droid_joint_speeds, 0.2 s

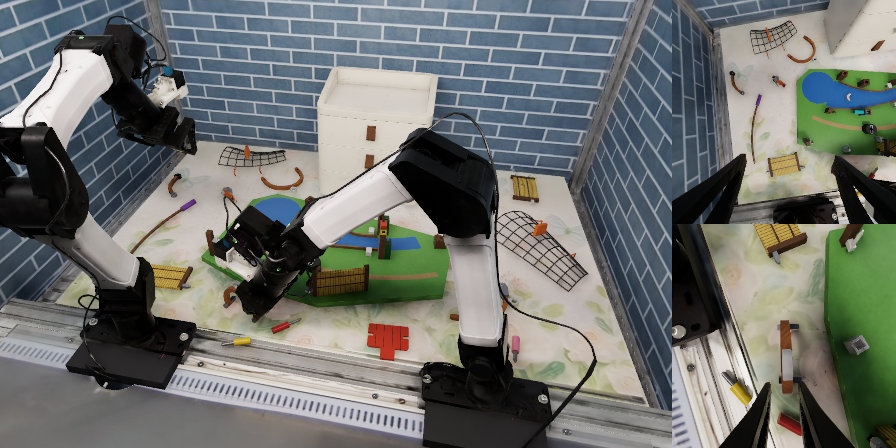R joints 81 106 62 -16 5 8, 88 115 49, 17 47 -87, 94 -34 0, 28. L joints 9 66 76 -70 10 17, 263 320 268, 50 -10 -86, -18 -98 1, 92. Camera -467 -153 704, 77 15 -62, 20 -98 0

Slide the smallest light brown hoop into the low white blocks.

[0.00, 0.01, 0.00, 0.00, 0.00, 0.00, 0.71, 0.00, 0.00, 0.00, 0.00, 0.00, 0.00, 0.00]
